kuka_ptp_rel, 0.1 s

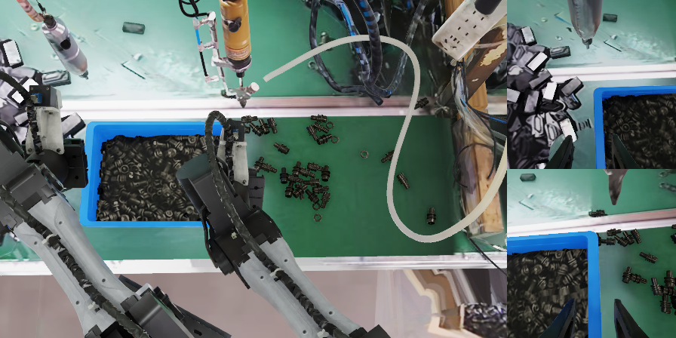R joints 62 104 68 -17 20 32, 261 199 100, 56 36 -75, 44 -89 -10, 37. L joints 69 69 51 -42 25 35, 169 426 150, 56 27 -79, 46 -89 3, 38. Camera 31 32 1070, 25 13 -96, 47 -88 0

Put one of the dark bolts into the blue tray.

R: PTP_REL {A1 -2.59, A2 -0.53, A3 -0.01, A4 -2.51, A5 0.89, A6 2.49}
R: GRIP(37.5)
L: PTP_REL {A1 0.92, A2 0.38, A3 1.66, A4 -1.05, A5 -0.34, A6 1.59}
L: GRIP(38.5)
